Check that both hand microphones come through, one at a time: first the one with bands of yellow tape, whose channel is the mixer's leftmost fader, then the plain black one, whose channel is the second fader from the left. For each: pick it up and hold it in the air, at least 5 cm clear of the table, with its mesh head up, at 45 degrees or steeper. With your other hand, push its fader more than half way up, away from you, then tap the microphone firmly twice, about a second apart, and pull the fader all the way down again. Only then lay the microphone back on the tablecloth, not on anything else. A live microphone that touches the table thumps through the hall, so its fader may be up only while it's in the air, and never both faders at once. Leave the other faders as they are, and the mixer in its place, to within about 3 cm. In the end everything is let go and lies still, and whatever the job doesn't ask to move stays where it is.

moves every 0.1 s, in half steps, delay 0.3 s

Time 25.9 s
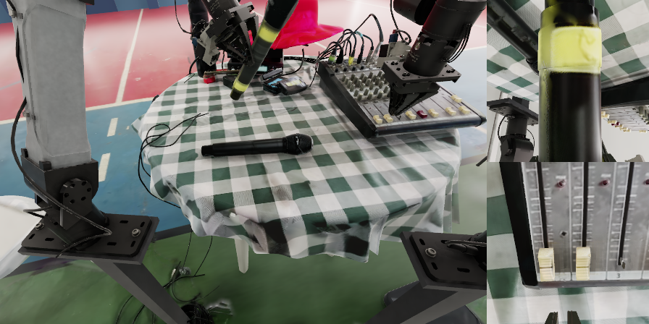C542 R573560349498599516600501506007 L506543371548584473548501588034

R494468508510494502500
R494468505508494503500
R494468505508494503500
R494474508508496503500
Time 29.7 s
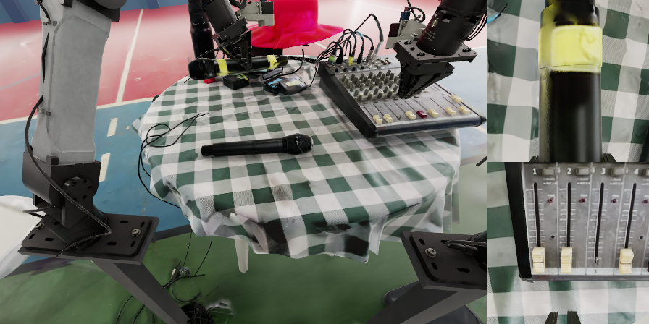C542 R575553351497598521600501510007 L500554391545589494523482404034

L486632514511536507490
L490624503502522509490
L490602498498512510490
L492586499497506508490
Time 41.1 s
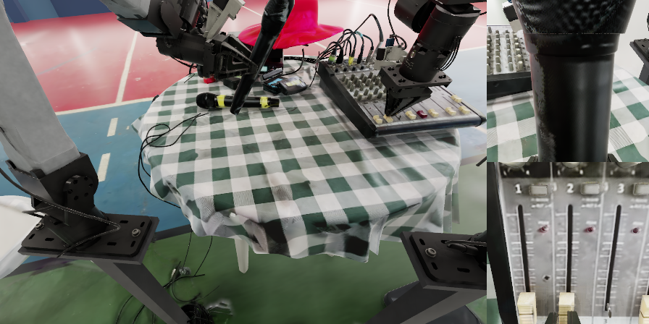C542 R574566355497598520600501510007 L507542365596521481480500402036

L501490502
L500490503
L501494504
L501496504
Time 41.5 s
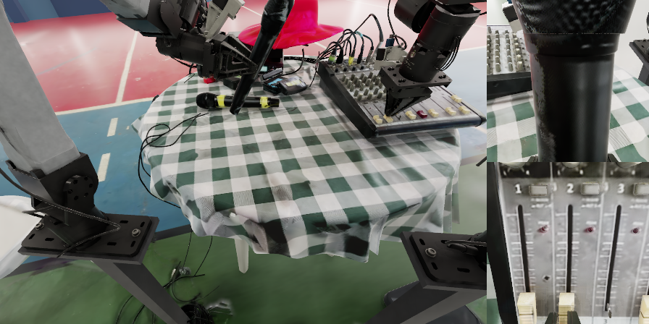C542 R574566355497598520600501510007 L507542365596521481481500402036

hold
hold
hold
hold
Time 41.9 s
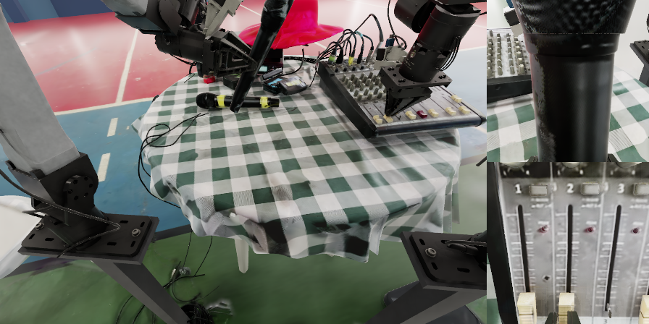C542 R574566355497598520600501510007 L507541365596521481480501402036

R500506500
R500510500
R500514500
R500520500
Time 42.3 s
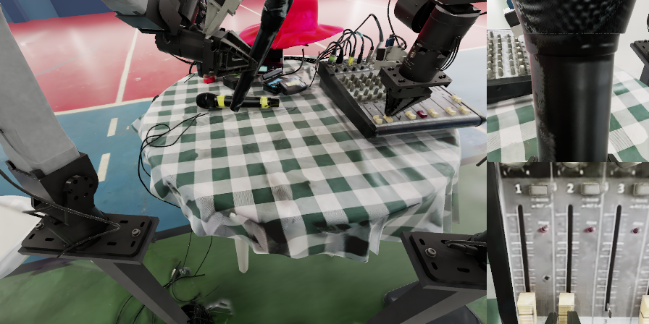C542 R574566355497598521599501510007 L507541365596521481480502402036

R500522500
R500526500494500500500
R499526508492500499500
R497524515489500499500
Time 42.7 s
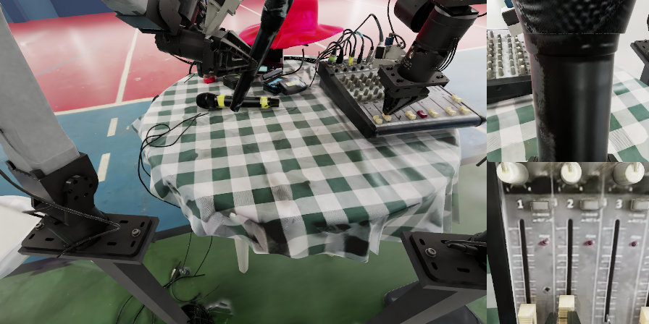C542 R574566357497597524599501510007 L507541365596521481480502402036

R497524524489500499500
R498522525489500499500
R498522523489500499500
R498522520487500498500
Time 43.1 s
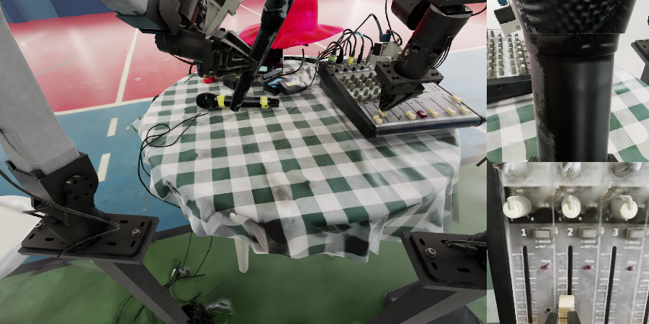C542 R573565361497596526599501510007 L507541365596521482481502402036

R500524506486500499500
R502522496486500499500
R500488482490496501500
R499452477493490501500
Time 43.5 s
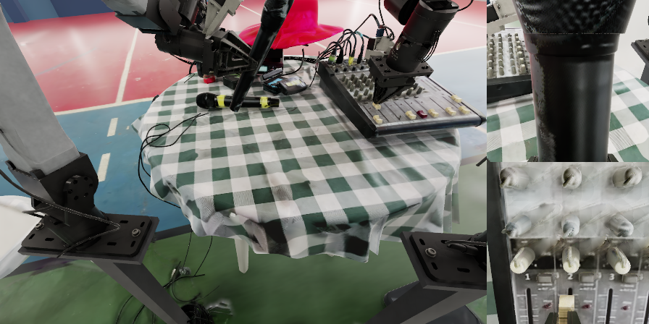C542 R573565368496596527599501510007 L507541365596521482481502402036

R487402479501480504500
R472352498516472510500
R446324507531464515500
R426320503536456517500
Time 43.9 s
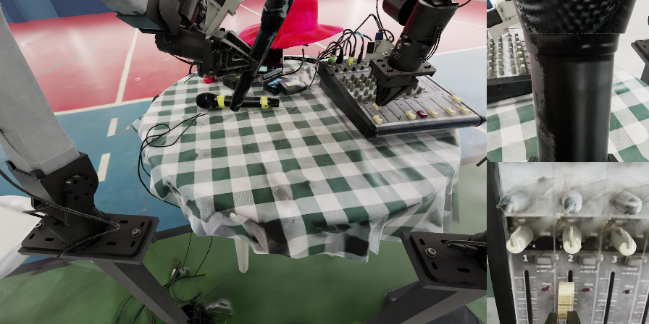C542 R573564363497598517599501513007 L507541365596521482481502402036

R411332491533450517500
R403340485531448518500
R404342482531448518500
R404340477530448519500
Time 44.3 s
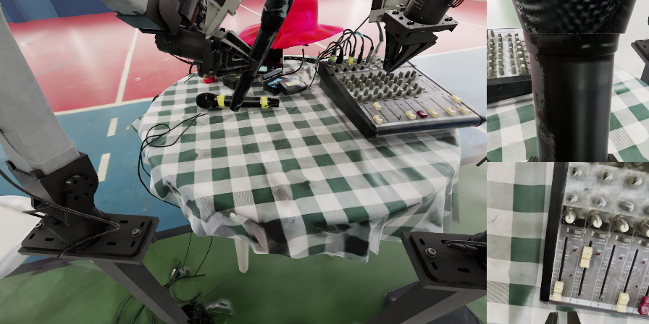C542 R568542362489596524596504529007 L507541365596521482481502402036

R400342478530448519500
R394352480528446521500
R376388490524446519500
R364416498521446516500
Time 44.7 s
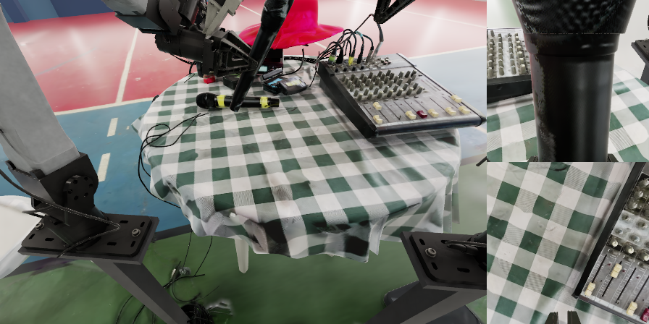C542 R555519360475591532585505553007 L507541365596521482481502402036

R375452501516456513500
R395474503512466511500
R436482499508480509500
R464480494506488508500
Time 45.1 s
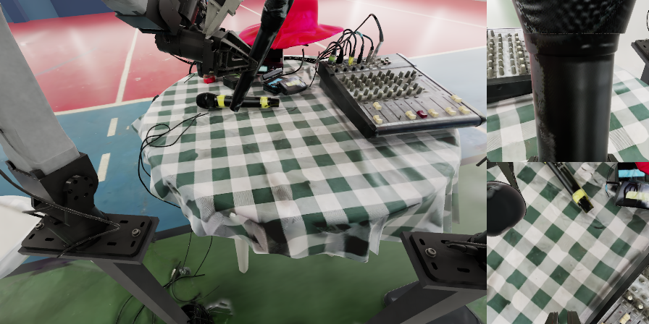C542 R537502360459584535567502574007 L507541365596521482481502402036

R482476491505494506500
R484474490505494506500
R484476490505494506500
R485480489502494506500
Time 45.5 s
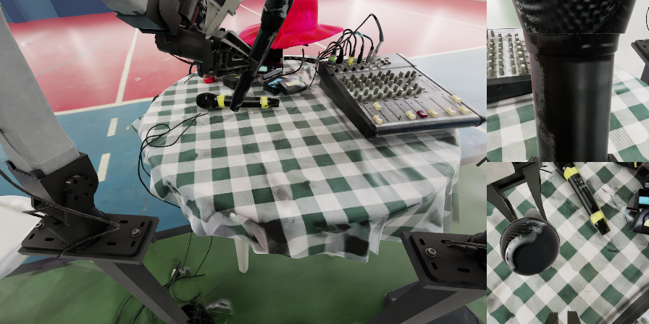C542 R529503362455583532560502580007 L507541365596521482481502402036

R489486491501496504500
R495490494
R498498494
hold
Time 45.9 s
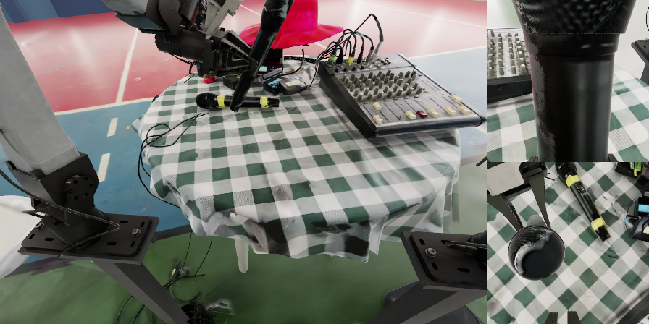C542 R527500361452581534559501581007 L507541365596521482481502402036

hold
hold
hold
hold
